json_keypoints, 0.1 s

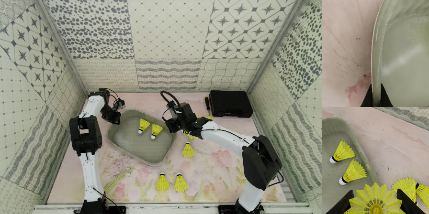R 407 -11 140, 61 39 -69, 54 -84 0, 63. L 465 304 41, 5 -27 -96, -48 -85 21, 8. Camera -104 49 878, 64 0 -77, -1 -100 0
{"right": {"points": [333.5, -57.6, 222.7, 384.5, 23.7, 139.5, 428.9, -46.4, 139.7]}, "left": {"points": [458.9, 336.6, 156.5, 458.4, 292.1, 44.2, 472.0, 315.9, 38.2]}}

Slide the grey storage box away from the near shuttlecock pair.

{"right": {"points": [334.8, -60.1, 230.1, 387.1, 20.1, 147.2, 430.1, -48.8, 147.4]}, "left": {"points": [458.8, 347.7, 150.9, 458.3, 307.8, 37.3, 468.2, 324.7, 33.1]}}
